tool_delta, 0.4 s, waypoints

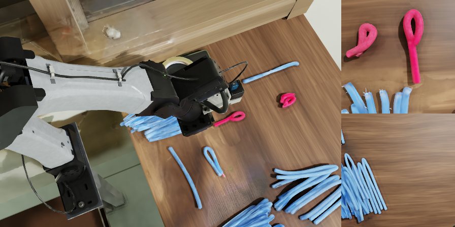R 222 446 -207, 46 88 16, 35 -1 -94, 92. L 75 708 254, 41 90 13, 31 0 -95, 33. Camera 758, 0 94 34, 100 0 0

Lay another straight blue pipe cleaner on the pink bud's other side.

R500500500500500500500 L474510499500501499501
